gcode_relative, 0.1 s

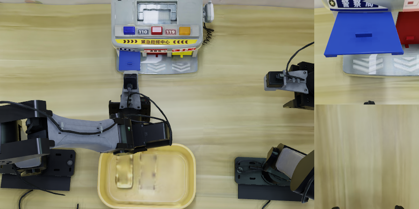R 177 -313 138, -1 37 -93, 100 1 -1, 54. L 196 70 61, 87 5 -50, 3 -100 -5, 0. Camera -87 -10 1053, 24 1 -97, 4 -100 0

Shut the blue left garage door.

T1 G91 G1 X0.0 Y0.0 Z0.0 A0.0 B0.0 C0.0 S54.2
T2 G91 G1 X4.8 Y-5.6 Z21.2 A-0.7 B0.6 C-0.6 S0.0
